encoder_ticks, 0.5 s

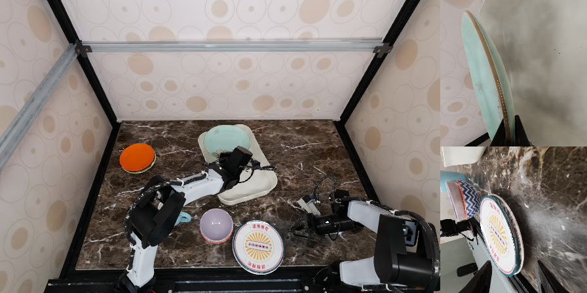R joints -9 82 30 -49 -53 -17, 171 -200 57, 4 81 -59, 3 -59 -80, 48. L joints -43 114 77 -7 -35 62, 439 21 124, 82 0 -57, -57 0 -82, 8. Camera -116 67 894, 62 -2 -78, -2 -100 1
1943,2981,2394,1487,1449,1853,48,1558,3343,2929,1967,1651,2755,8

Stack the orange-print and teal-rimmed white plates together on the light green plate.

1898,2990,2347,1426,1415,1750,47,1558,3343,2929,1967,1651,2755,0
